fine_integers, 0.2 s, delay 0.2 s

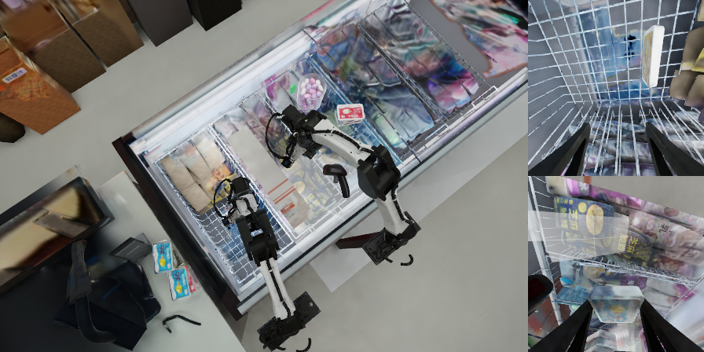R 443 -179 449, 0 -6 -100, 97 23 -2, 60. L 396 111 220, -8 0 -100, 99 -11 -8, 71. Camera 229 166 1620, 18 -14 -97, -60 -80 0
44261,-17866,44877,19313,24361,-744,6021,39584,11133,22030,-22998,-20573,839,7104

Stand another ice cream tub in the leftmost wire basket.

41625,-11723,47326,27619,19959,752,5611,37017,13481,34834,-24843,-19975,310,7182
